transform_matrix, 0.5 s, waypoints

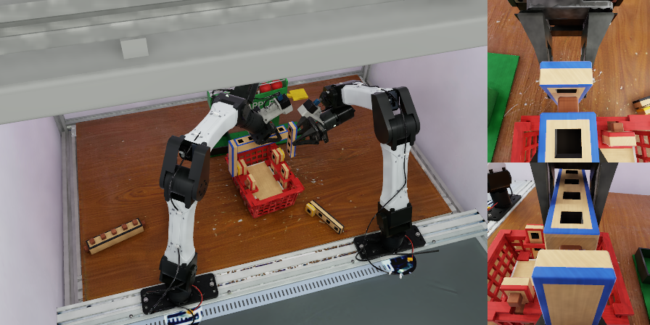R 327 -116 166, -12 94 -31, 99 13 2, 31. L 317 -50 209, 9 -70 -71, -99 -13 1, 31. Camera -598 311 1164, 65 -19 -74, -27 -96 1
right matrix: -0.055 0.991 -0.119 0.327 0.305 0.130 0.943 -0.116 0.951 0.015 -0.310 0.166; gripper: 0.031
left matrix: 0.095 -0.992 0.085 0.317 -0.702 -0.127 -0.700 -0.050 0.705 0.007 -0.709 0.209; gripper: 0.031

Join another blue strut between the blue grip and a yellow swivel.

right matrix: -0.036 0.991 -0.125 0.327 0.308 0.130 0.942 -0.116 0.951 -0.004 -0.310 0.164; gripper: 0.000
left matrix: 0.089 -0.993 0.081 0.315 -0.702 -0.120 -0.702 -0.052 0.706 0.006 -0.708 0.208; gripper: 0.000
